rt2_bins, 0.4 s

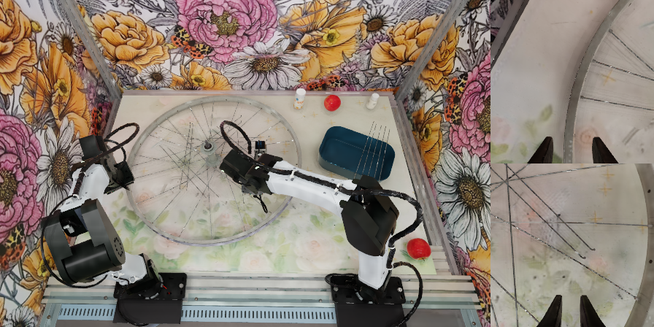R 295 -10 112, 49 -12 -86, -4 -99 11, 18. L 301 432 87, 37 12 -92, 46 -89 7, 36. Camera -124 29 928, 51 1 -86, 2 -100 -1

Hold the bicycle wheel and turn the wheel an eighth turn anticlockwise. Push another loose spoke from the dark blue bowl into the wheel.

0 141 92 130 130 127 114 205 147 136 128 127 127 107 153
